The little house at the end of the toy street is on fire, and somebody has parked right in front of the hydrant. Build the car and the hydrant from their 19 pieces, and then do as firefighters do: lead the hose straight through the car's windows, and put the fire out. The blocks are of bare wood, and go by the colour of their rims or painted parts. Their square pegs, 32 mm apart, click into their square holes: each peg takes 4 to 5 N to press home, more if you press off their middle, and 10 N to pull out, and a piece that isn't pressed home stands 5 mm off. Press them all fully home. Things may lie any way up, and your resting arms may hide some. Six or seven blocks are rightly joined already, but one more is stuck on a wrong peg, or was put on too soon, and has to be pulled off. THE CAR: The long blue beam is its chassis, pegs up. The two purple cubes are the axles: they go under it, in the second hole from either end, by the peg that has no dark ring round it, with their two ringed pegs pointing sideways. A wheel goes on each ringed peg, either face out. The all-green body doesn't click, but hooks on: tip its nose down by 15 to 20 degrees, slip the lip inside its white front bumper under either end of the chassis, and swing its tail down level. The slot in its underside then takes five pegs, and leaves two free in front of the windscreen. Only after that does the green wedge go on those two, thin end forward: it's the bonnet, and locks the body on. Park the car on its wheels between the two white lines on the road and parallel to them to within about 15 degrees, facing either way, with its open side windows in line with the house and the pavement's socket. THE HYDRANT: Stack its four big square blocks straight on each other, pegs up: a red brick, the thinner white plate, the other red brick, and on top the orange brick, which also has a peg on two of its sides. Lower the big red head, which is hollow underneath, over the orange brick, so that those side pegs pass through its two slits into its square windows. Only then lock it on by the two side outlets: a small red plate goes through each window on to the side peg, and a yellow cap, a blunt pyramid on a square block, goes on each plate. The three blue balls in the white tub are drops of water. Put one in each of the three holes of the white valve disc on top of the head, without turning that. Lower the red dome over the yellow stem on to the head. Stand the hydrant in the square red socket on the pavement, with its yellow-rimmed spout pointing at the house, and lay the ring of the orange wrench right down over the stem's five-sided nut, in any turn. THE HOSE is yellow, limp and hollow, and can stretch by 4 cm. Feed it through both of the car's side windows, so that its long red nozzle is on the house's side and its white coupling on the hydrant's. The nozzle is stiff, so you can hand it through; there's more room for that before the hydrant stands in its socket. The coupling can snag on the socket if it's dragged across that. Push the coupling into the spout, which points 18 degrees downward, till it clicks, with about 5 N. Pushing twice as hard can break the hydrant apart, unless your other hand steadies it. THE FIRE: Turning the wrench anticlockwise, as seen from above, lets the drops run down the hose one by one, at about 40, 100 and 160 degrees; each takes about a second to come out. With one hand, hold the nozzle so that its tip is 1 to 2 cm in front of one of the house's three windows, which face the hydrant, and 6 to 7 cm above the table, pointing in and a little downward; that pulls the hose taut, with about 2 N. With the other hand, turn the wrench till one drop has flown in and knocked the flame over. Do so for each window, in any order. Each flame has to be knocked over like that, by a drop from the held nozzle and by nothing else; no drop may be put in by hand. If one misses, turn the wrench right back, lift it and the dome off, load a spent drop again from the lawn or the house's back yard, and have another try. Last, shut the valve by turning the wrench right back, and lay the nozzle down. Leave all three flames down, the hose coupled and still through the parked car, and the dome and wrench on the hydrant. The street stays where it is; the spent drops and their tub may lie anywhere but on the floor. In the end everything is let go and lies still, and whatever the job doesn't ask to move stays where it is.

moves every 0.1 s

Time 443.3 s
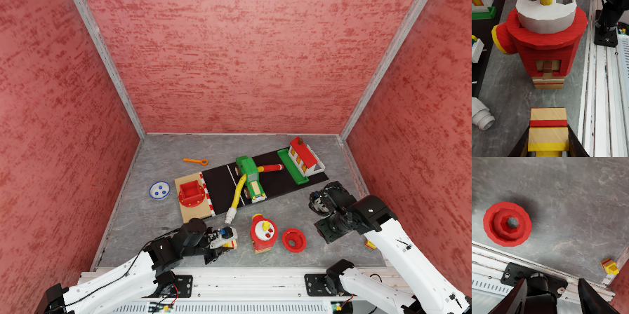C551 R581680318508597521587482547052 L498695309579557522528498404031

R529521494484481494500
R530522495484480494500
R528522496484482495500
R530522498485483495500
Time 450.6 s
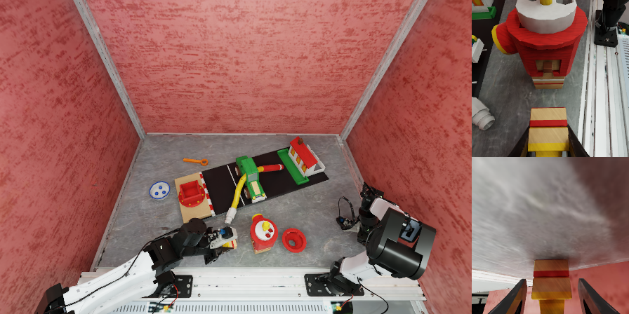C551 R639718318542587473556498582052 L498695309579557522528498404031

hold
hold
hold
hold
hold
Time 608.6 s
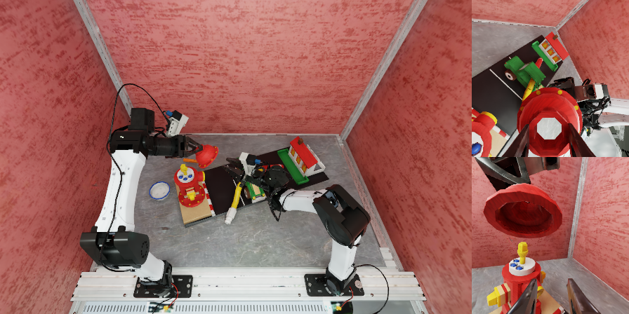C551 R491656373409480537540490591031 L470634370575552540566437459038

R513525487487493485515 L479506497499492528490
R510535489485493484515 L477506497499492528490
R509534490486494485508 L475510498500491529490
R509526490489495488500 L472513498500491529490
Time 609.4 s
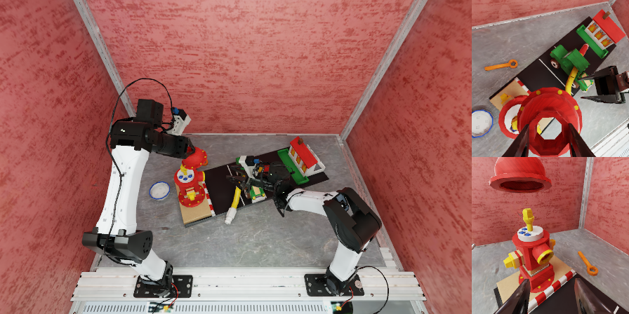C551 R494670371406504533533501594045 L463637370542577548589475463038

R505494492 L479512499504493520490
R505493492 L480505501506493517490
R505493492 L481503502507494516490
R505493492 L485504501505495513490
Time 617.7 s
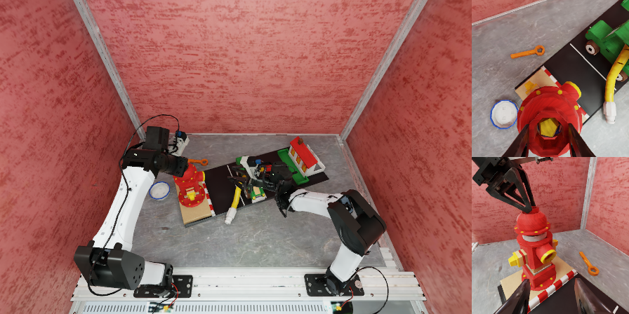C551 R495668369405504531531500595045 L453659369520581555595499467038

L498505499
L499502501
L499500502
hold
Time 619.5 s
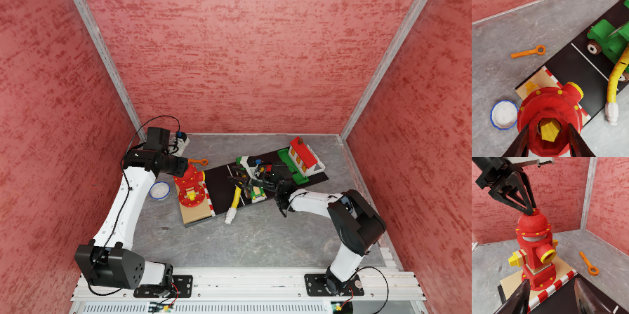C551 R495668369405504531531500595045 L453661370519582554595499468038

L499517500
L499513500
L498508499501500500490
L498505498
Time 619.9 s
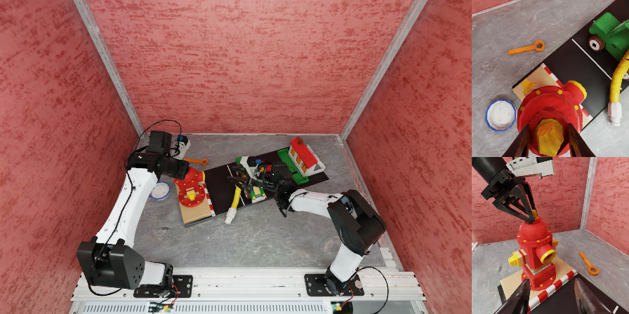C551 R495668369405504531531500595045 L453665370519583553595499468038

L498505496500499500490
L498507495
L498507495
L498508494499500501490
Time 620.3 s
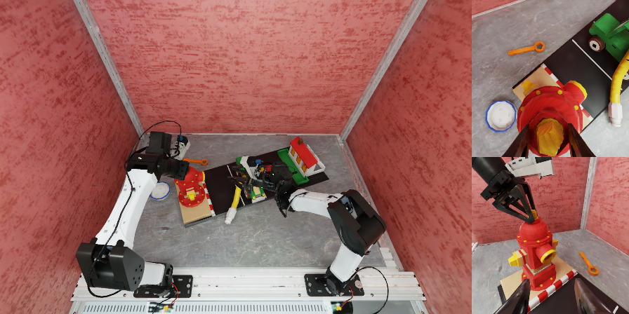C551 R495668369405504531531500595045 L453665370519582554595499468038

L498508495
L498508495
L498505496
L498502498500500500490
L499502498
L499502498
L499502498
L499502498
L499502498
L499502498
L499502498
L499502498
L499502498
L499502498
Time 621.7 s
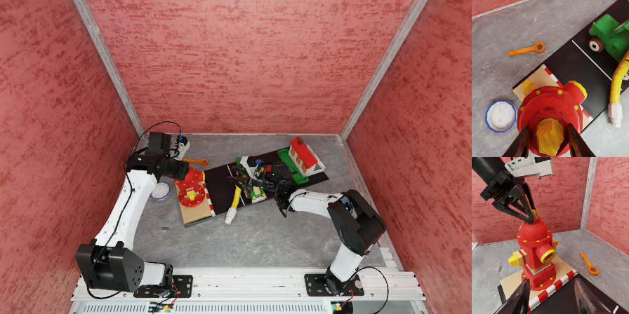C551 R495668369405504531531500595045 L453665370519582554595499468038

L499502498
L499502499
L499502499
L499502499
L499502499
L499502499
L499502499
L500502499
L500502499
L500502499
L500502499
L500502499
L500502499
L500502499
L500502499
L500502499499499500535
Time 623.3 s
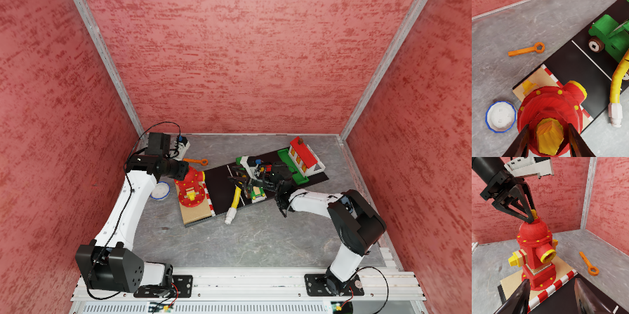C551 R495668369405504531531500595045 L452665370520581555595499467040

L500502499499499500535
L500502499499500500530
L502499501
L502497503
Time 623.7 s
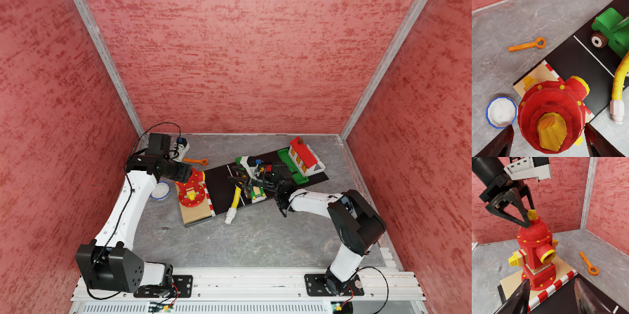C551 R495668369405504531531500595045 L452667369518583553595500468071

L503497503
L503496504
L503496504
L503496504
L503496504
L503496504
L503496504
L503496504
L503496504
L503496504
L503496504
L503496504
L503496504
L503497503
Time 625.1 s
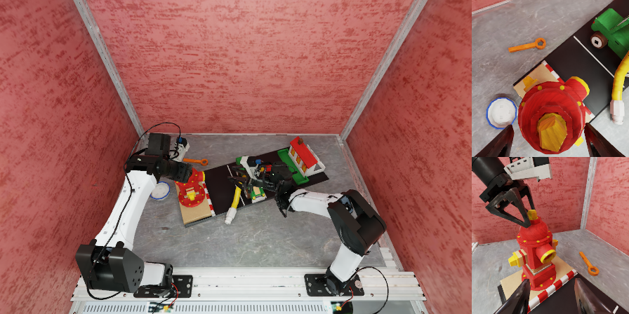C551 R495668369405504531531500595045 L452666369518583553595500468071

L502498502
L502498502
L502498501
L502498501
L502498501
L502498501
L502498501
L502498501
L501499501
L501499501
L501498501
L501499501
hold
L498488495500497500500
L495478488500495500500
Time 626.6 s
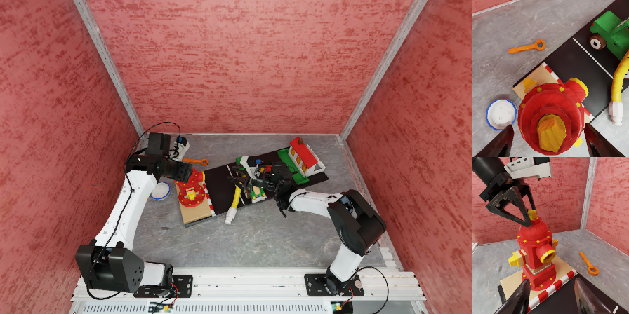C551 R495668369405504531531500595045 L452665369519582554595499468071

L500479503500491500500
L504486518500487500500
L507495525499486501500
L507504532497484501487
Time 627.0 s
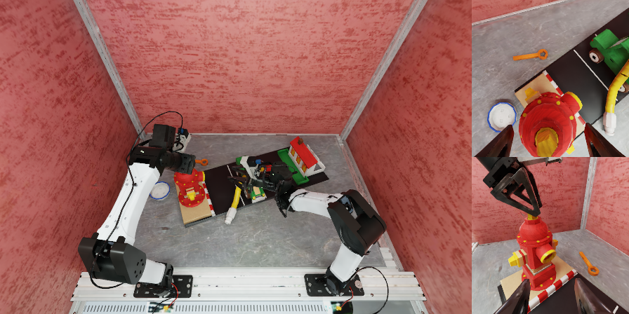C551 R495668369405504531531500595046 L455660374516581556597498475071

L506502537498482501487
L506497539501481501492
L506496540501481501500
L506497539501480501500
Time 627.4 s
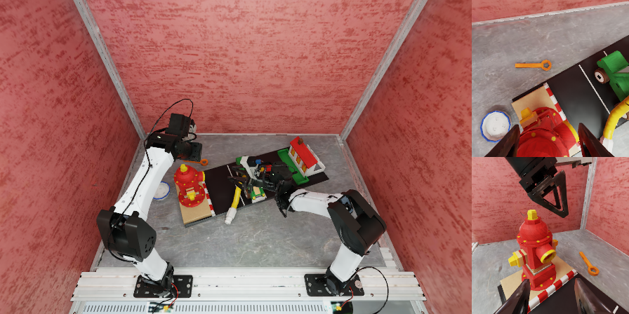C551 R495668369405504531531500595046 L460661388508582557599498490059

L505497539501480501500
L505503536499480501500
L504508535498480502500
L503510533498481502500
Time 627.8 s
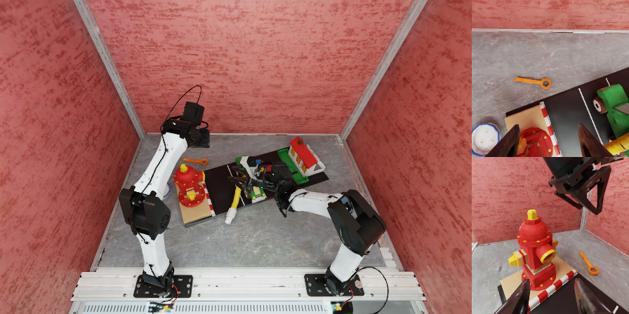C551 R495668369405504531531500595046 L464660403499580559600496506059

L501521527497481502500
L500531521497480502500
L498534517497481503500
L497539512498481503500
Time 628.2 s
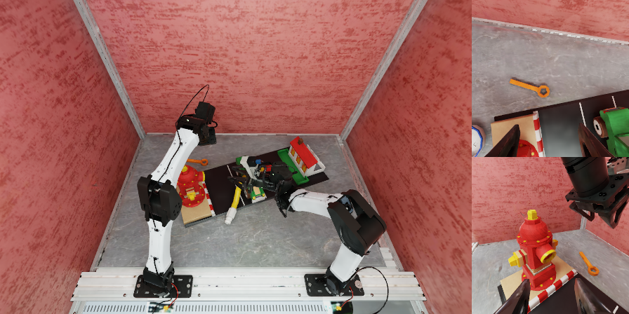C551 R495668369405504531531500595046 L467670411490582556598497522059

L495540509499481503500
L493540505500481502500
L493544504501481503500
L493549503501481503500
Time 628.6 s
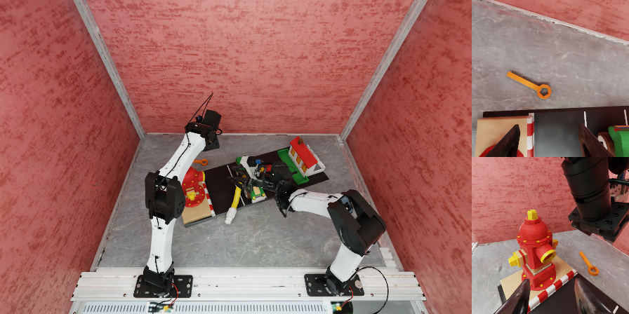C551 R495668369405504531531500595046 L467681413482583553593497537059

L494543503501483503500
L494542503501484503500
L493538503502484503500
L492534501501486503500
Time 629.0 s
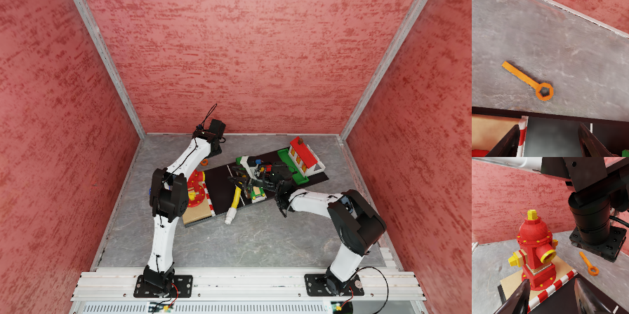C551 R495668369405504531531500595046 L467692413476583551588496547059

L492532500500487504500
L493528500500489504500
L492526498500490504500
L492524497499491505500
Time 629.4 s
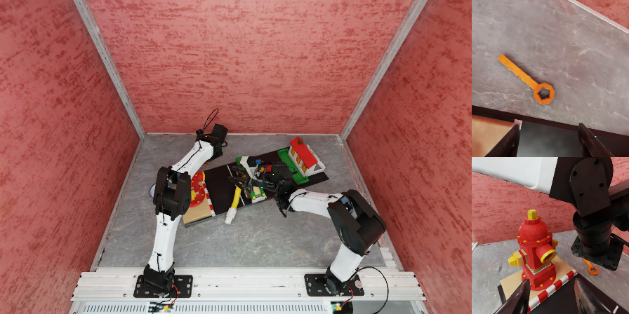C551 R495668369405504531531500595046 L467700414472582549583495556059

L492521497499493505500
L491519498499494505500
L491517498498495505500
L490518498498496505500
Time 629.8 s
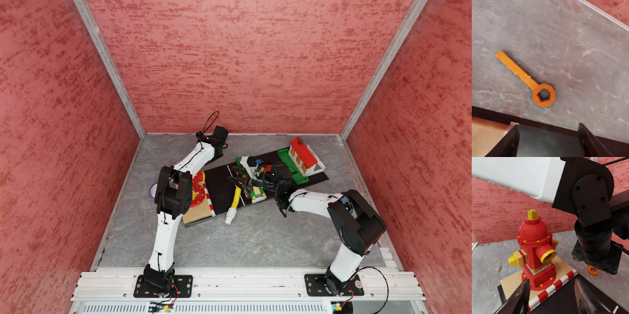C551 R495668369405504531531500595046 L467703415471582549581494559059

L490519498498496506500
L490516498498497506500
L490514497498497506500
L490512495497497506500
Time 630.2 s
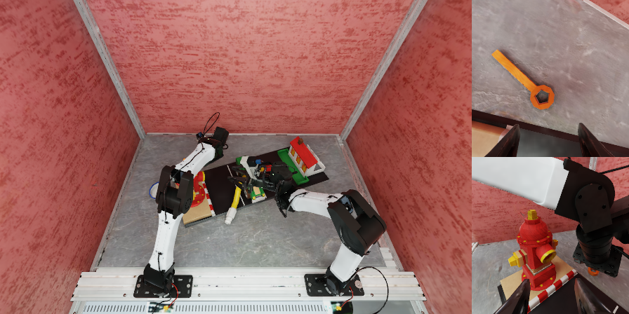C551 R495668369405504531531500595046 L467704416470582549580493559059

L490511494497497506500
L490511494497497506500
L490511494497497506500
L490511494497498506500
L491511494497498506500
L491511494496498506500
L491511494496498506500
L491511494497498506500
L491510494497498506500
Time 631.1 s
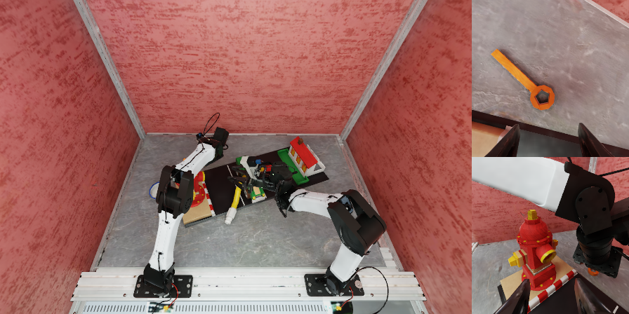C551 R495668369405504531531500595046 L467705416470582549580494560059

L491509494497498505500
L490509494497498506500
L491509494497498506500
L491509494497498505500
L491509494497498505500
L491509494497498506500
L491509494497498506500
L491509494497498506500
L491509494497498506500
L491509494497498505500
L492509494497498505500
L493508494497499504500
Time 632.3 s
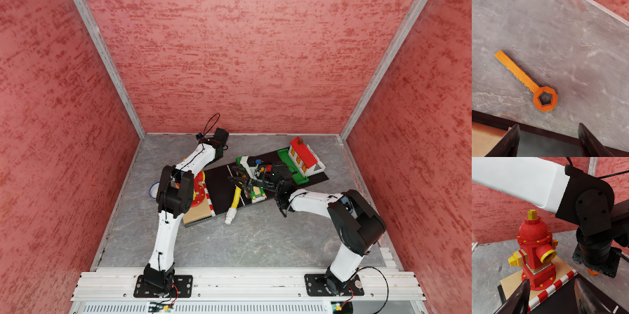C551 R495668369405504531531500595046 L466706416468581549580495560059

L495507495497499503500
L495506495497499503500
L496505495497499502500
L496505496497499502500
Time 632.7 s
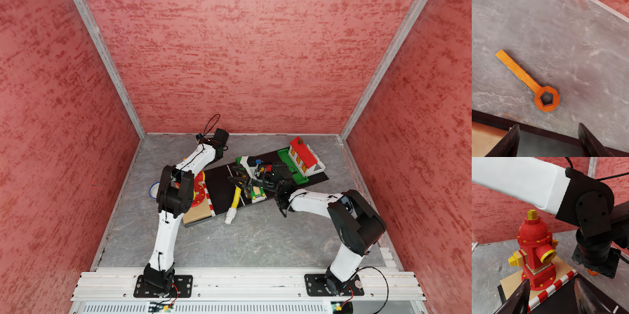C551 R495668369405504531531500595046 L465706416467581548579496561059

L496504496498499502500
L497504496
L497503496
L497503497
L495508499
L493513502
L490519506
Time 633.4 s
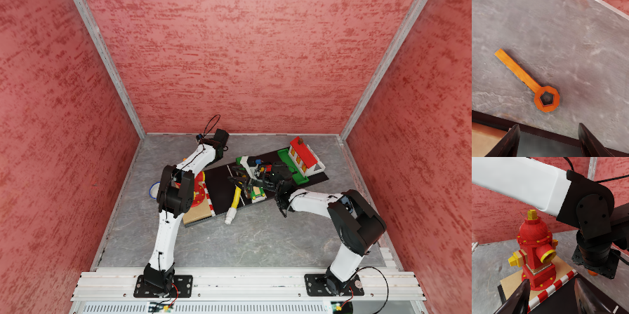C551 R495668369405504531531500595046 L465708416467581548579497561059

L488524509
L488520507
L489517507
L492513507
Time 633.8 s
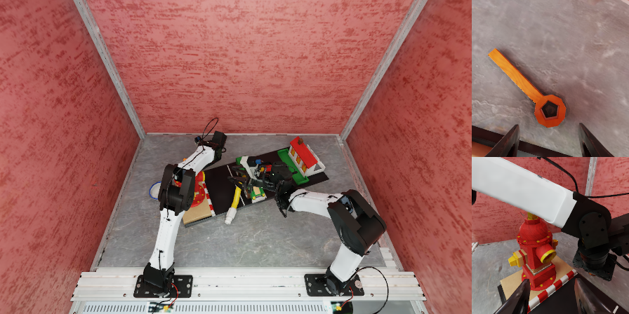C551 R495668369405504531531500595046 L463713418466582547578498562059

L493512507
L493513506
L493511505
L494510506
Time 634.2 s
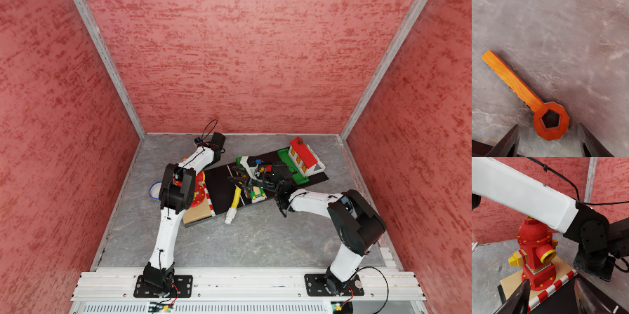C551 R495668369405504531531500595046 L461717419465581546578498562059

L495507505
L496507505
L495507506
L496505505
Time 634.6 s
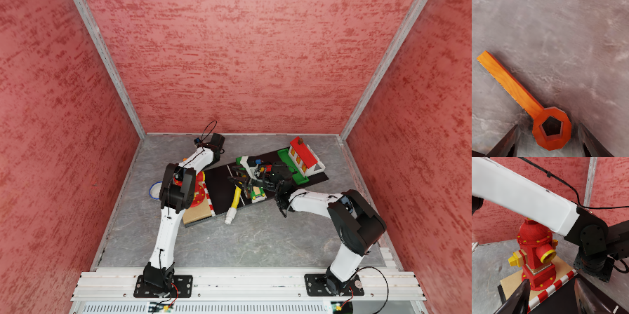C551 R495668369405504531531500595046 L460719420465581546578499562059

L497503504
L498501504
L499500503
L499500503
L499500503
L499500503
L499500503
L499500503
L499500503
L499500503
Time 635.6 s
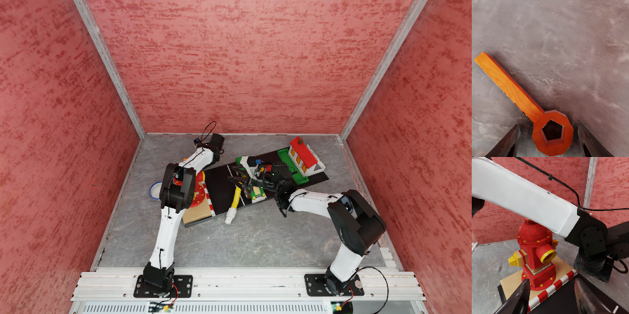C551 R495668369405504531531500595046 L460720421465581546579499562059

L499500502
hold
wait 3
L502498501
L503496501
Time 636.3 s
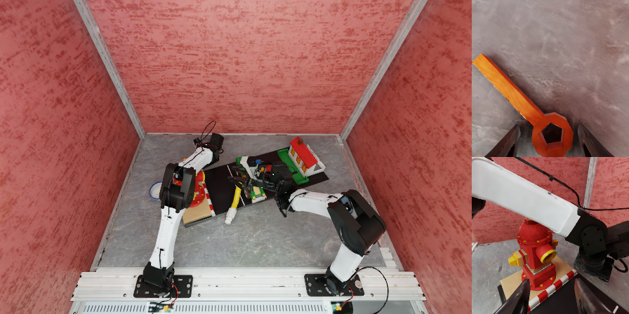C551 R495668369405504531531500595046 L460719421465581547579498561059

L502497501
L500500498
L499503496
L499504496
L499504496
L499504496
L499504496
L499504496
L499504496
L499504496
L499504496
L499504496
L499504496
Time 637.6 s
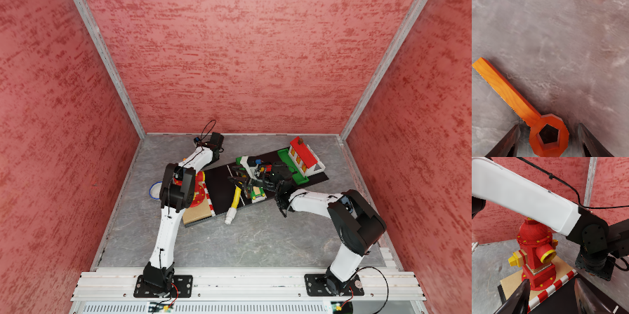C551 R495668369405504531531500595046 L460719422466581547579498561059

L499503497
L499502498
hold
hold
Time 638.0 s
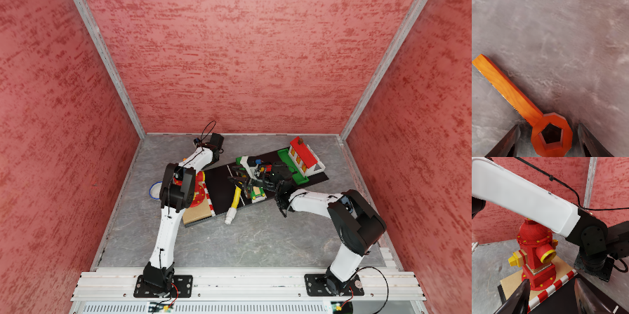C551 R495668369405504531531500595046 L460720421465582546579499561059

hold
hold
L500499500500500500460
L500499500500500500460
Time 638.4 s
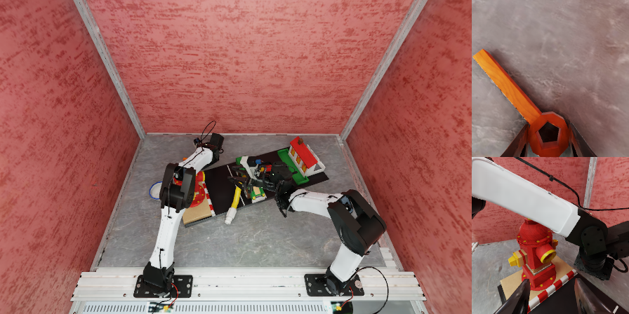C551 R495668369405504531531500595046 L460720421465582546579499561039

L500499500500500500461
L500499500500500500462
L500499500500500500462
L500499500500500500462
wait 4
L500485500
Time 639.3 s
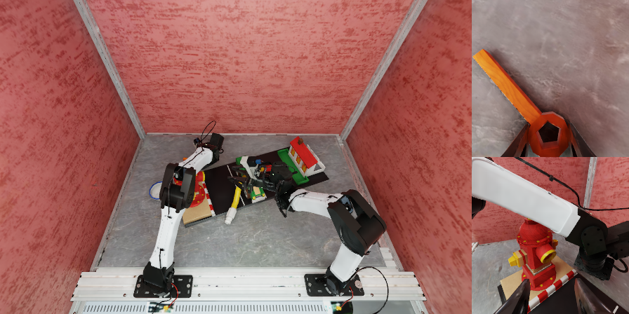C551 R495668369405504531531500595046 L460720421465582546579499561039

L499472499
L499453493
L499436490501501500490
L497420482
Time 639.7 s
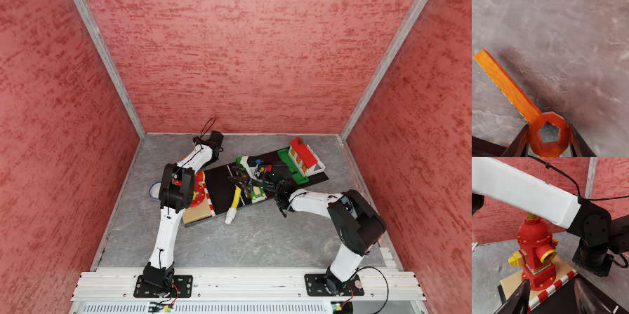C551 R495668369405504531531500595046 L459714418464584542579503561039

L499428487505501499490
L499425483505502498490
L499427479503502499490
L498425473
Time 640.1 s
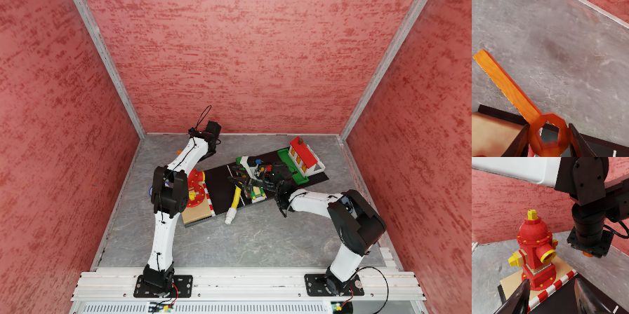C551 R495668369405504531531500595046 L458698414465583543579502561039

L498418469502502499490
L497414466502502499490
L497415462502503499490
L498419460501503500490
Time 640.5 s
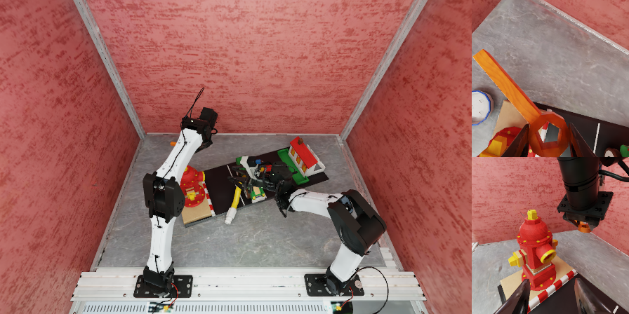C551 R495668369405504531531500595046 L456672406466582546580499560039

L496431451499503500490
L494440445498503501490
L493458440497503501490
L493467442
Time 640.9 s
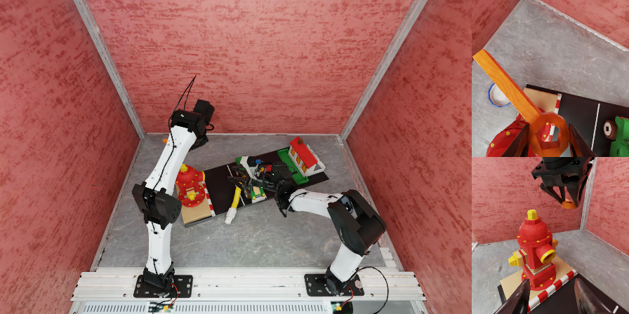C551 R495668369405504531531500595046 L455657392467583545582501558039

L495478455
L496485463
L498491471
L498495474
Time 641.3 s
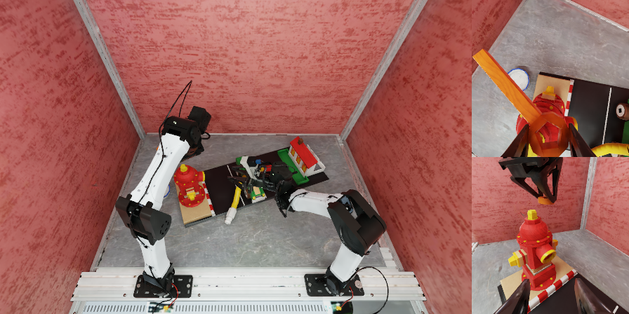C551 R495668369405504531531500595046 L453655379467585541583505556039

L499491479505500498490
L499488484506500498490
L500488487506500498490
L501489489506500498490
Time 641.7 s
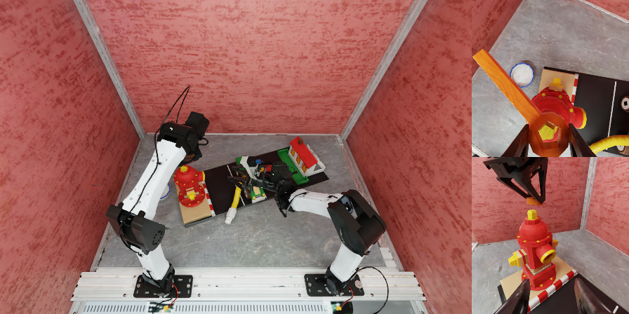C551 R495668369405504531531500595046 L452654374467585542583505555039

L501491491506499498490
L500494494506499498490
L499495497506499498490
L499497498506499498490
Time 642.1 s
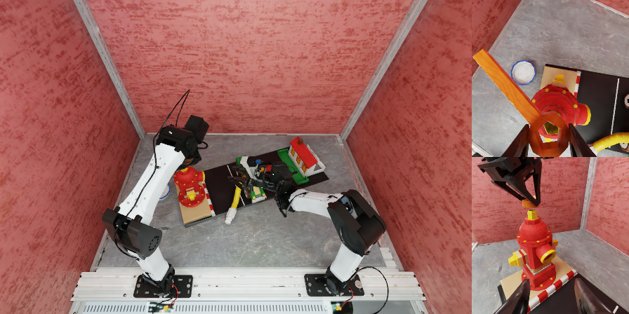C551 R495668369405504531531500595046 L451656371467585541583505555039

L499496499506499498490
L500494500506499498490
L501490501506499498490
L501489501506500498490
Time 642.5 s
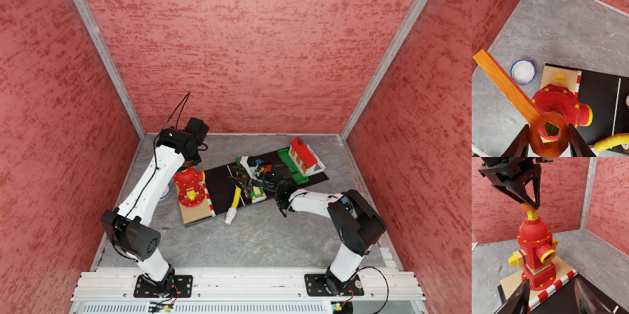C551 R495668369405504531531500595046 L451657371467585542583505555039

L501490500506499498490
L501490500506499498490
L501490500505500498490
L501490500505499498490
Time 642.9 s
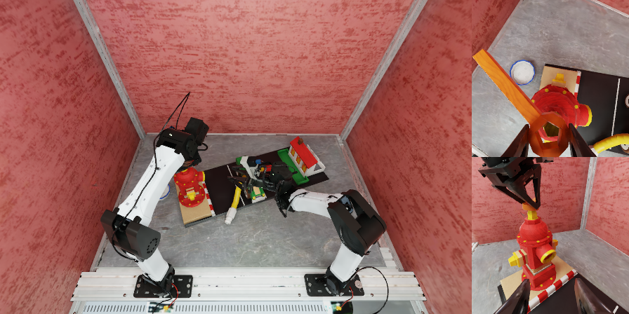C551 R495668369405504531531500595046 L451657371467585542583505555039

L501489499505499498490
L501490499505500498490
L501489499505500498490
L501489500505499498490
L501490500505499498490
L501490499505500498490
L501489499505500498490
L501490499505499498490
L501490499505499498490
L501489499505500498490
L501490500505499498490
L501489499505500498490
L501489499505500498490
L501490499505499498490
L501489499505499498490
L501490500505500498490
L501489499505500498490
L501489499505500498490
L501487500507499497490
L502484500509499497490
L505479500509499497490
L507476499508499497490
L506477499507499498490
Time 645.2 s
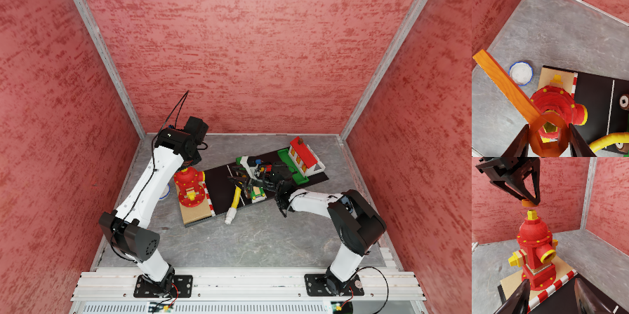C551 R495668369405504531531500595046 L452654371469584545583501555039

L504480499505499498490
L500490499503498499490
L497496500502498500490
L497500501
